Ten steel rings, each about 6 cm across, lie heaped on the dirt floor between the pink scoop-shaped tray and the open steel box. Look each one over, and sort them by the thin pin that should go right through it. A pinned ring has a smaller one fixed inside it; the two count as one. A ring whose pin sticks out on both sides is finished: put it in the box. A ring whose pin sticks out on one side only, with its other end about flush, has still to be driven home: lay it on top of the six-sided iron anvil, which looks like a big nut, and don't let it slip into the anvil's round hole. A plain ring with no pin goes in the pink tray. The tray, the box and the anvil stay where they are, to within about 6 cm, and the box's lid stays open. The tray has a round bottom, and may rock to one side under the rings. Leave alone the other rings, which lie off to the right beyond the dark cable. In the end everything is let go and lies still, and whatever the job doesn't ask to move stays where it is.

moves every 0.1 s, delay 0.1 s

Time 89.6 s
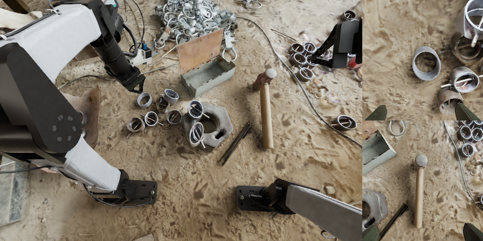C567 R577561308501588548600500499092 L451612328505600502575498434076

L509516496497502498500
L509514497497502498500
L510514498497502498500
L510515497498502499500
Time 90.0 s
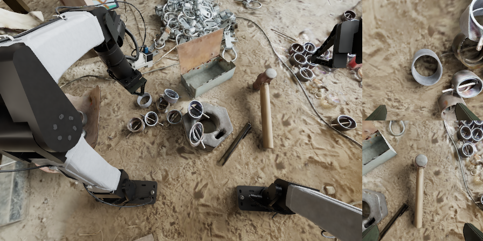C567 R577561308501588548600500499092 L451616328505600502575497434076

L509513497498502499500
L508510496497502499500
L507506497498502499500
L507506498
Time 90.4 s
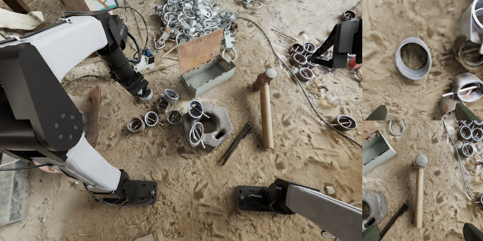C567 R577561308501588548600500499092 L452618328505600501575497434076

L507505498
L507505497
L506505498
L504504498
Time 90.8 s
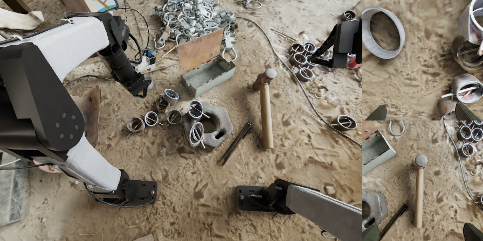C567 R577561308501588548600500499092 L453619328505600500574496433076

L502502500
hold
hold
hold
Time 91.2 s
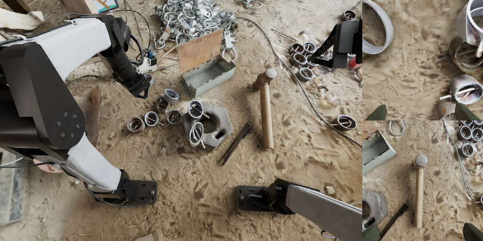C567 R577561308501588548600500499092 L453619328506600500574495433076

hold
L501502510502496499500
L501504519504493498500
L501507532506488497500
L500505541508484496500
L499500538508484496500
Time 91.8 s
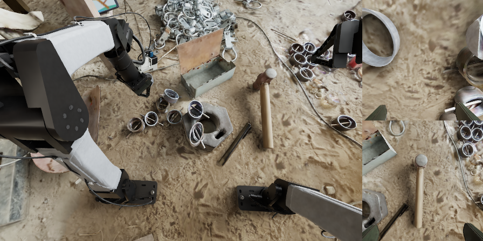C567 R577561308501588548600500499092 L454623333508600503576496436076

L498501538508483495500
L498503542509482495500
L497503539508483495500
L496510528505486496500
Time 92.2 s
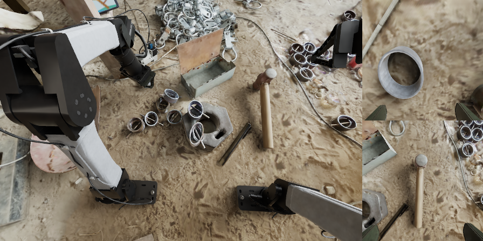C567 R577561308501588548600500499092 L456627345511599513584498445076

L496515523504489497500
L496518518503492498500
L497519511501494499500
L496511506500495499500
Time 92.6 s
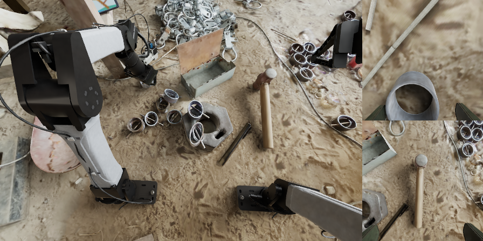C567 R577561308501588548600500499092 L456633352512598518587498451076

L495505501499496499500
L495502500499496499500
L495501500499496500500
L495500500499496500500
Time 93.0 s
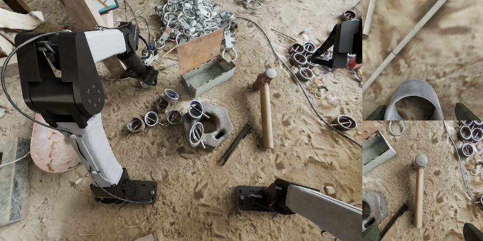C567 R577561308501588548600500499092 L456635352513598518588498452076

L495500501500496500500
L495500501500497500460
L495500500500498500460
L497500500500499500460
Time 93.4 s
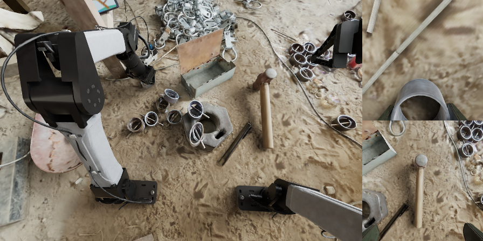C567 R577561308501588548600500499092 L456635353512598518589497454055

L498500500500499500460
L498500500500499500460
L498500500500499500460
L498492500
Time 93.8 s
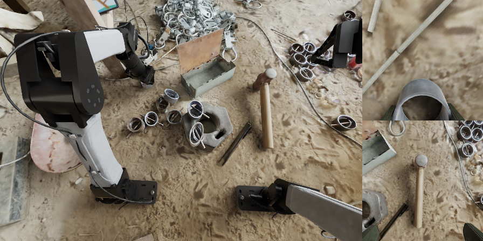C567 R577561308501588548600500499092 L456635353513597518589497455053

L498484500
L498469501
L498454503
L500442511506501501490
L502432519510501501490
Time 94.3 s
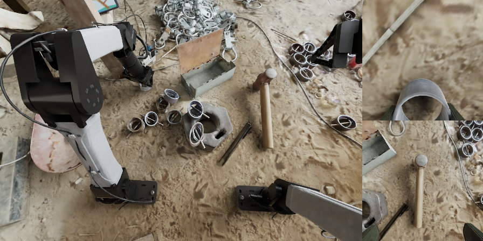C567 R577561308501588548600500499092 L455631348513599509590492456053

L502430518511501500490
L502430516511501500490
L502444514511501501490
L502455513512501501490
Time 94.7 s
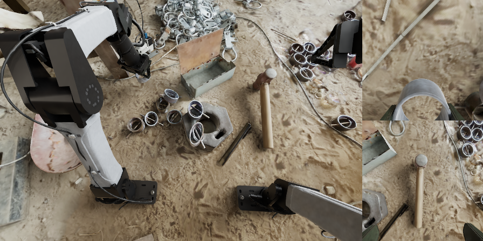C567 R577561308501588548600500499092 L455621350513599509590493457053

L502465510510501501490
L502467508509502501490
L502467508510502501490
L502467509510502501490
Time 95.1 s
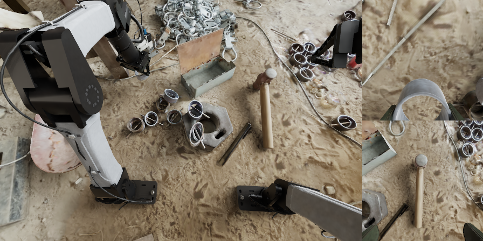C567 R577561308501588548600500499092 L455618351512599510590493457053

L502470507509501500490
L501478506506501500490
L501491502
hold
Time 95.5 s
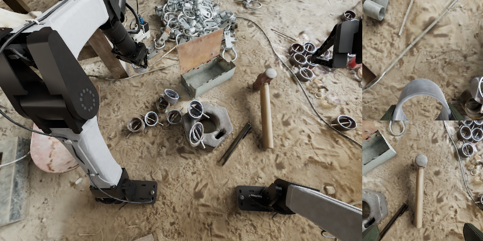C567 R577561308501588548600500499092 L454609353512597519590497456053

L500505498
L500505498
L500505498
L500505498
L500505499
L500505499
L500505499
L500504499
L500504499
L500504499
L500504499
L500504499
L500504499
L500504499
L500504499
L497493495
L494482491
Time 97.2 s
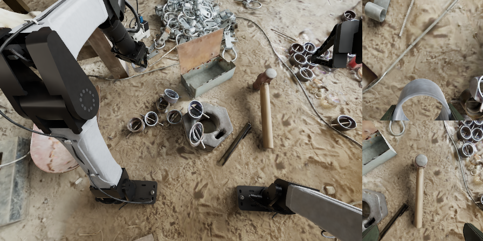C567 R577561308501588548600500499092 L454610352512598518590497456053

L487478484499498500490
L479473482503496500490
L473473479505495501490
L472475472504495501490
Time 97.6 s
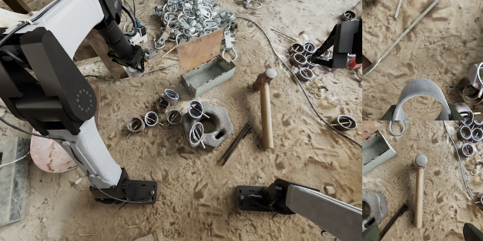C567 R577561308501588548600500499092 L451609346512599511590494458053

L473479469503495501490
L472485467501495501490
L480487478502496501490
L479487478502496501490
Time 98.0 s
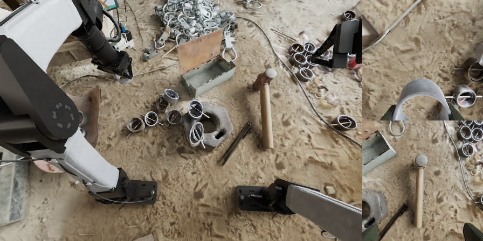C567 R577561308501588548600500499092 L441606335510599510593494464053

L478488473502496502490
L478488474502496502490
L476486473502496502490
L475488471502496502490
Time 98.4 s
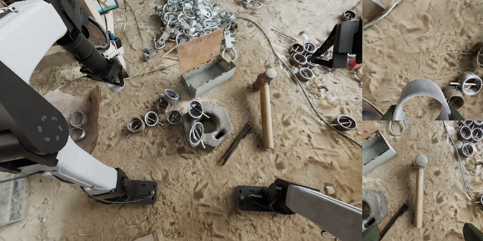C567 R577561308501588548600500499092 L436606328509599509595494468053

L475490470501496502490
L474490468501496502490
L474490468500496502490
L478491472500497502490
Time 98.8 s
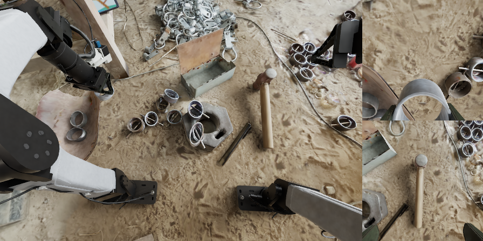C567 R577561308501588548600500499092 L428606318508599507596494474053

L477491472501497503490
L475492469501496503490
L480492474501497503490
L479493473500497503490
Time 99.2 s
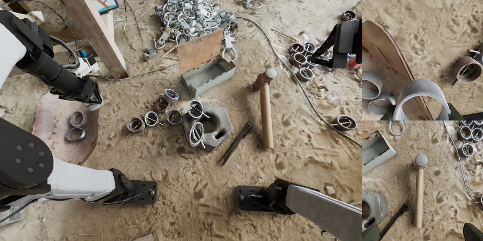C567 R577561308501588548600500499092 L419605308506600506598495480053

L478494471500497503490
L474494465499496503490
L473493465499496503490
L474494466499497503490
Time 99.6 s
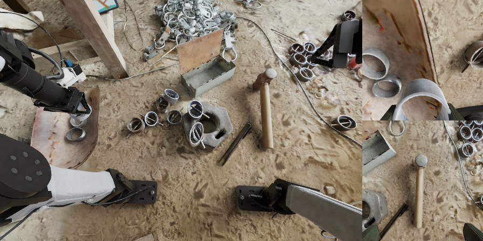C567 R577561308501588548600500499092 L413605299506600504599495486053

L474495466499497503490
L475497466499497504490
L476498466499498504490
L477506467498498504490
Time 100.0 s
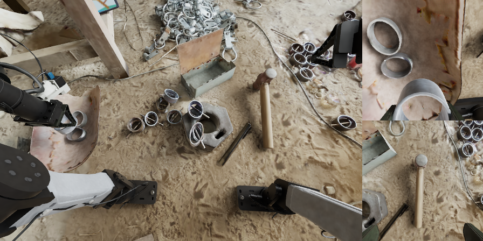C567 R577561308501588548600500499092 L403605287504600501600496493053

L477512468498498504490
L484509479499499503490
L487515484500500503490
L488523487500500503490
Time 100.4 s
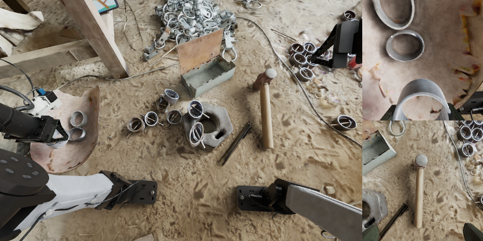C567 R577561308501588548600500499092 L397610279503600499600497496053

L492519488
L496520491
L496521496
L498524495
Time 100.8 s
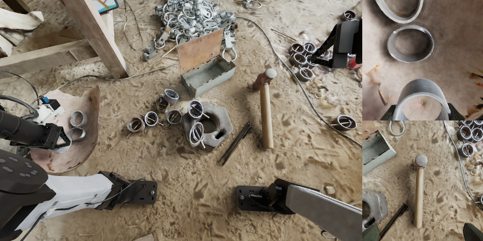C567 R577561308501588548600500499092 L396616277501600499600499496053

L499517495
L499514496
L497513498
L498513497
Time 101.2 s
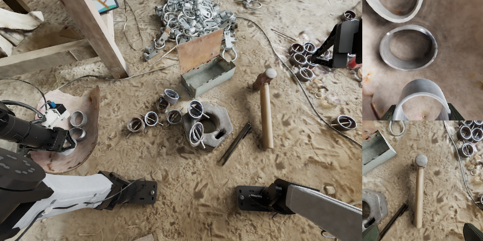C567 R577561308501588548600500499092 L396622276502600499600498495053

L499512497
L499510497
L498510497
L498510497
